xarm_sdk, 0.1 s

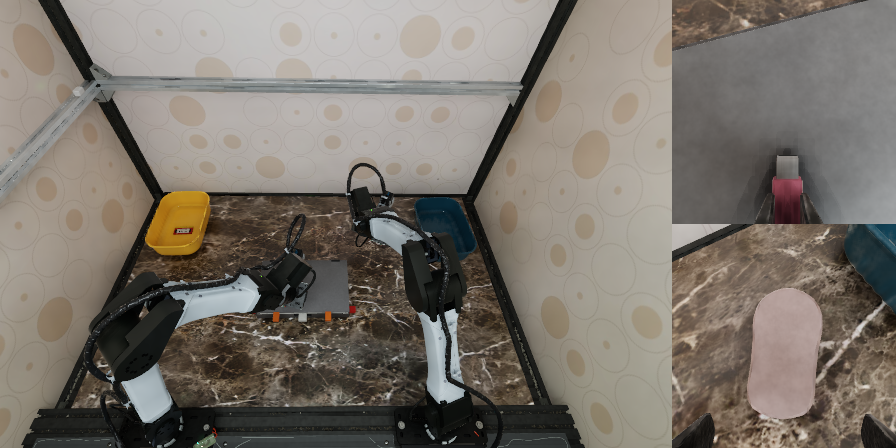R 525 -210 77, 56 -33 -76, -50 -87 1, 87. L 323 44 52, 52 -14 -84, -26 -97 0, 15. Camera -129 -50 875, 65 -2 -76, -1 -100 2
right.set_servo_cartesian([525.2, -209.7, 76.8, 179.5, -40.7, -29.8])
right.set_gripper_position(800)
left.set_servo_cartesian([322.9, 44.4, 52.4, -180.0, -32.5, -15.2])
left.set_gripper_position(134)

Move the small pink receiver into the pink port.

right.set_servo_cartesian([525.2, -209.6, 76.9, 179.5, -40.7, -29.8])
right.set_gripper_position(809)
left.set_servo_cartesian([322.7, 70.0, 76.6, -176.3, -26.7, -27.4])
left.set_gripper_position(0)
